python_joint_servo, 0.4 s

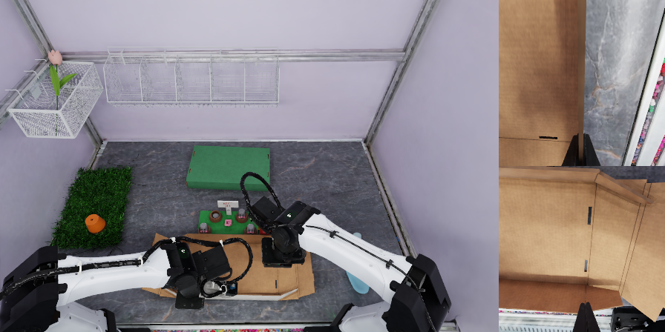R joints 45 79 63 -70 1 44, 170 -137 112, 5 4 -100, 0 -100 -4, 0. L joints -66 86 53 -56 -4 26, 108 88 46, 7 2 -100, -100 3 -6, 2. Camera -128 -54 864, 65 -1 -76, -1 -100 0
right.servo_j([0.788, 1.377, 1.094, -1.221, 0.020, 0.775])
right.gripper.move(0.000)
left.servo_j([-1.153, 1.493, 0.921, -0.983, -0.078, 0.445])
left.gripper.move(0.002)

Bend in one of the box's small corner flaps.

right.servo_j([0.781, 1.342, 1.033, -1.218, 0.068, 0.790])
left.servo_j([-1.143, 1.541, 0.869, -0.888, -0.061, 0.438])
left.gripper.move(0.000)
